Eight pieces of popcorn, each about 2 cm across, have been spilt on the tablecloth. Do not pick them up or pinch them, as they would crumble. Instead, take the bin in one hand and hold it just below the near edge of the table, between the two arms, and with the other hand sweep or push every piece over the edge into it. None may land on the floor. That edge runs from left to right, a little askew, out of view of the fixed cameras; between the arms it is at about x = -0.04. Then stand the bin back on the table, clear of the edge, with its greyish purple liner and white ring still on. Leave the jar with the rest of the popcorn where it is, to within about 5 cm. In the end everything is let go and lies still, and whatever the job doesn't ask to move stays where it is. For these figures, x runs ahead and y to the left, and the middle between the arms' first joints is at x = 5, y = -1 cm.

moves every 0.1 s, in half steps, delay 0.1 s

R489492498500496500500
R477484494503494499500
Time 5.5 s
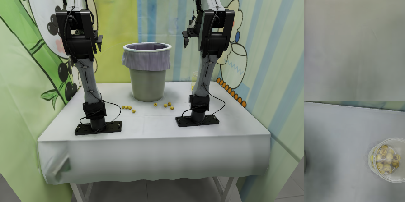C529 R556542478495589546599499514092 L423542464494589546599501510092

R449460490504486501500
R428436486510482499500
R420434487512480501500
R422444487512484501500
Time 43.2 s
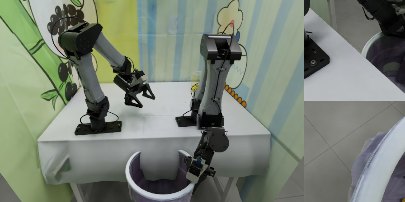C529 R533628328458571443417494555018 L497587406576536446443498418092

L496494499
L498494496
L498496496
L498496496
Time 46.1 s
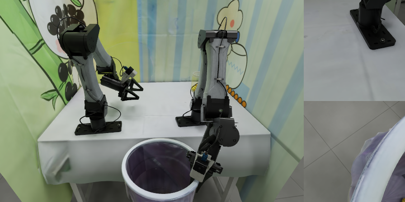C529 R533611320458573446416492554018 L487588432594532488487500401092

R505408474494496501490 L466506547495470497500
R503404473493496500490 L461508544493472496500
R502400475494496501490 L456508545492470494500
R503402478494496501490 L457508543494472494500
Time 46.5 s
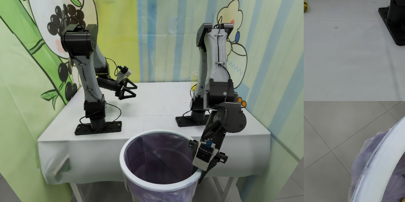C529 R533599320459575448416491554018 L479589440595530506506499400092

R502398475494496501490 L456506541499472494500
R501394477494496501490 L453506538499470494500
R500392478494496501490 L450506536496470495500
R500388478494496501490 L447506532494470494500
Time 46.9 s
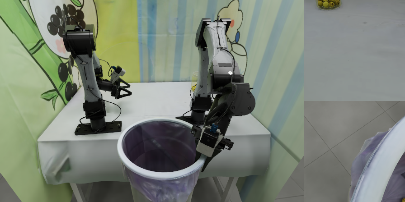C529 R532586319459576450416489553018 L471590447593529523524500403092

R499388480494498501490 L447508530494472494500
R498388482494498501490 L447508530497472493500
R498414482493498500490 L465506520498480496500
R497416483494498501490 L462506518498480496500
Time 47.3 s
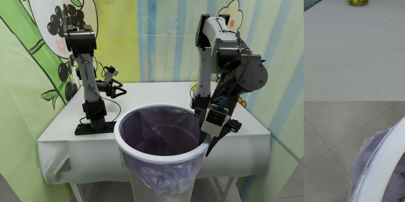C529 R532571318459576450416488552018 L462590452588527538539500408092

R497412491 L453506517496476492500
R494402491500498500490 L441506521499472494500
R494426484 L461506515499482494500
R493434488500500500490 L462506511499482494500
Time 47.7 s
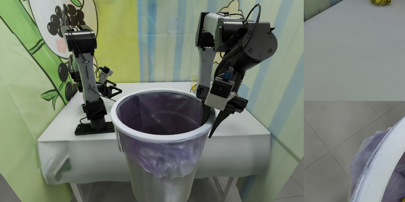C529 R531556318458576450416488552018 L454591455583526550552499415092

R493438500 L456506512499478494500
R489426505506502499490 L446506512499474494500
R487414508502504501490 L458506508497480493500
R486416514502506501490 L468504505497486493500
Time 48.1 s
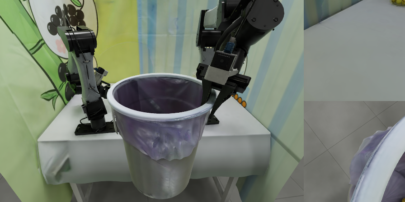C529 R530545322458578453416487553018 L446591457575525561563500422092

R482424519503506499490 L476506503497488493500
R476436529503510499490 L485504504498494496500
R473446540502514501490 L493504503
R478460536502512501490 L499504502
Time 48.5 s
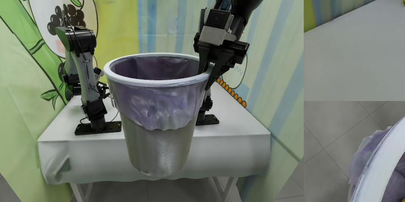C529 R528533329456579457419486557018 L443592457573524564566499425092

R475474546502516501490 L498502503
R468482558499520502490
R465486575499522502490
R476486558496518502490
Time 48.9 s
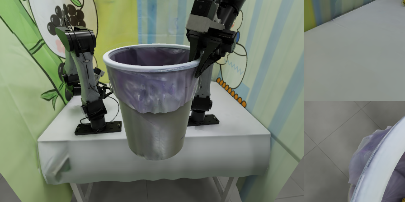C529 R523530338453579461424486563018 L443592457573524564566499425092

R478496562502516501490
R474508564504518501490
R471514577507522497490
R480510559506516499490
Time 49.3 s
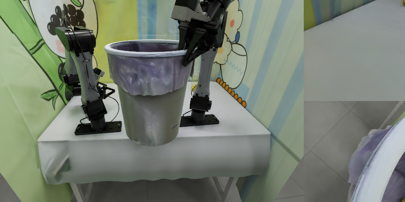C529 R518528349448578466431486571018 L443592457573524564566497425092

R480506559503514499490 L498498503
R475508563504514498490 L498498503
R472510575507518497490 L498498503
R485510552507510497490
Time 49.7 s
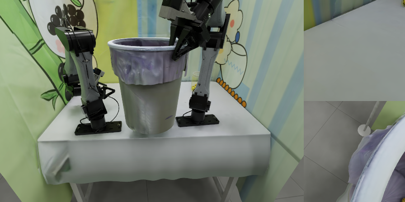C529 R514527362443577472441486580018 L443592457573524564566497425092

R484512549505510496490
R475514553504514493490
R470514559504518493490
R467512560505522496490
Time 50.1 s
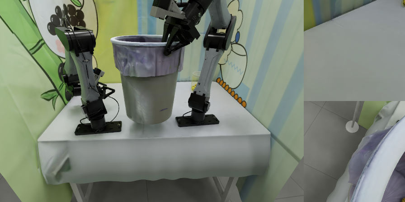C529 R509527373440577480452486587018 L443592457573524564566497425092

R465512561503524495490
R468512548503522495490
R465512549502522494490
R461510551501526496490
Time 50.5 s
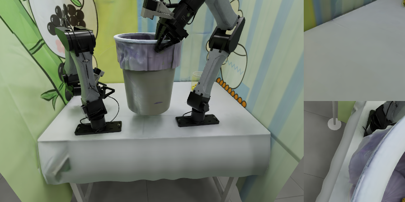C529 R503527385438578491468485593018 L443592457573524564566497425092

R463510545501522496490
R460512546502524494490
R454514551500526493490
R456514545500524493490
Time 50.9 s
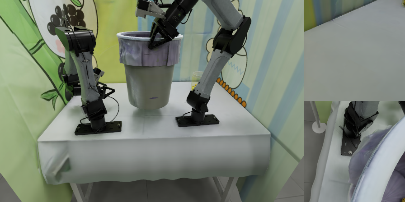C529 R498527396437578504487484598018 L443592457573524564566497425092

R456510548499524494490
R455508554498524496490
R456506552497522498490
R460504557498518499490
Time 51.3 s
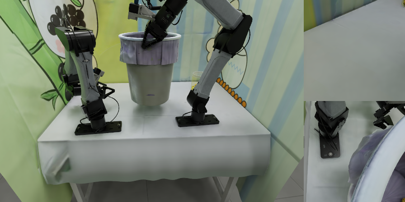C529 R492529407440579515504484599018 L443592457573524564566497425092

R464504562498516499490
R464506569498516499490
R470506542497508498490
R470506542497506498490
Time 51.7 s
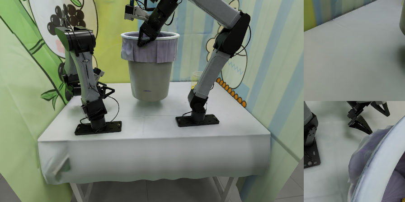C529 R488529419443578524518484597018 L443592457573524564566497425092

R466506552496506499490
R461504570497512501490
R467502550497506501490
R468504551497506501490
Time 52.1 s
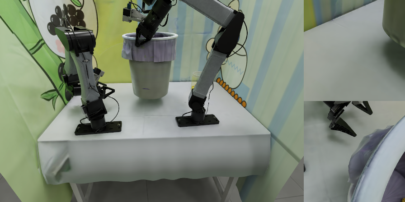C529 R485532430447580529527484595018 L443592457573524564566497425092

R467502557498506503490
R461504573498510503490
R468502548
R471516543498504503490
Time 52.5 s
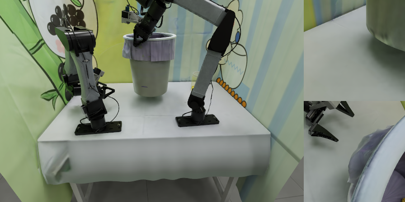C529 R482534441450580533535484592018 L443592457573524564566497425092

R470524542497504505490
R472536546496504502490
R481556533493502496490
R481560521493498496490
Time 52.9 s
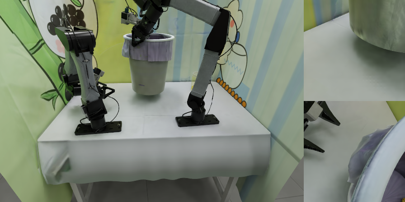C529 R480536449449578537540484590018 L443592457573524564566497425092

R481552511494496498490
R486540507494496498490
R489530502496496499490
R491522499496496502490
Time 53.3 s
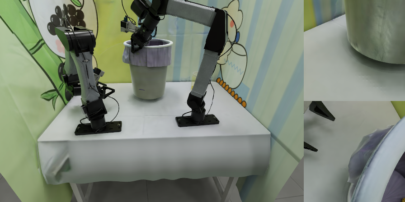C529 R478544451451579536541484590018 L443592457573524564566497425092

R491522496496494502490
R494518494496494502490
R496508492498496503490
R496504492498496503490
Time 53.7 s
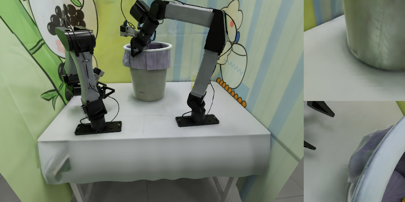C529 R478548452452580535540484590018 L443592457573524564566497425092

R494504494498496506490
R494504494498496503490
R494504494
R493504496
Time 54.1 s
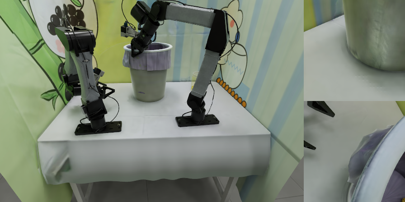C529 R478548451451580536540484590018 L443592457573524564566497425092

R493504496
R494504494
R493504496
R493504496
R492504494
R493504496
R493504496
R493504496
R494504494
R494504494
R493504496498496503533
R493504496498496503533
R496508492494496501523
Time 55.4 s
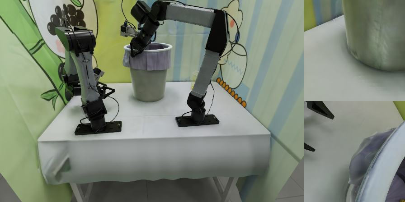C529 R477546452449577538539482590049 L443592457573524564566497425092

R497518491489498498500
R495522489489500498500
R495522489489500498500
R498508489488500497500
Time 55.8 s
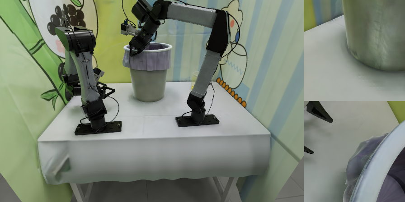C529 R478545452449577538539481590049 L443592457573524564566497425092

R496494488487500498500
R497458486488500499500
R493432488489500502500
R497426486489500502500
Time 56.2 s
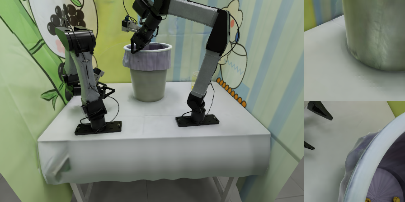C529 R480537451450578538539481590049 L443592457573524564566497425092

R502428482489500502500
R503448481489500502500
R498464482489500502500
R490494486488500499500
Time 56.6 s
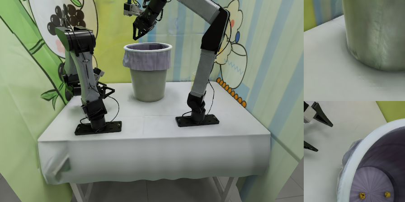C529 R484524449448576539539481590049 L443592457573524564566497425092

R481512492487500498500
R480522494486500496500
R481522492485500497500
R483520493485500497500
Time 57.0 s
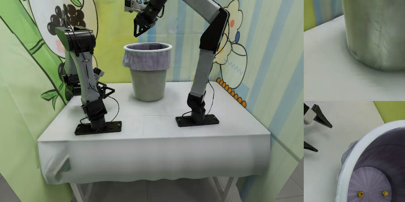C529 R484523449449576539539480590049 L443592457573524564566497425092

R484520492487500498500
R482520491487498498500
R482522491487498498500
R481520492487500498500
R482520491487498498500
R482520491487498498500
R482520491487498498500
R481520489487498498500
R481520489487498498500
R484520492487500498500
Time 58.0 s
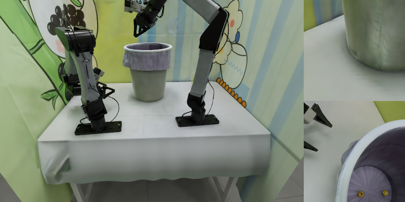C529 R484523449449577539539480590049 L443592457573524564566497425092

R486518493487500498500
R486516493488500499500
R486516493488500499500
R487514491488500499500
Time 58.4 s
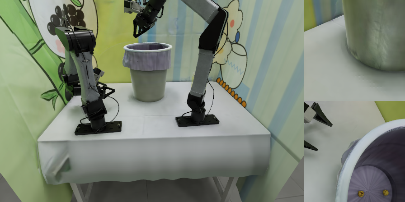C529 R484523449450577539539480590049 L443592457573524564566497425092

R487514491488500499500
R487514491487500501500
R487514491487500501500
R487514491488500499500
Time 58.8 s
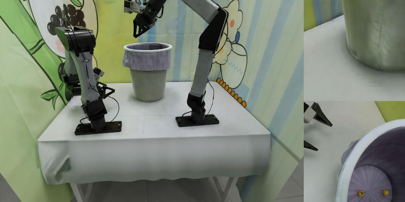C529 R484523449450577539539480590049 L443592457573524564566497425092

done
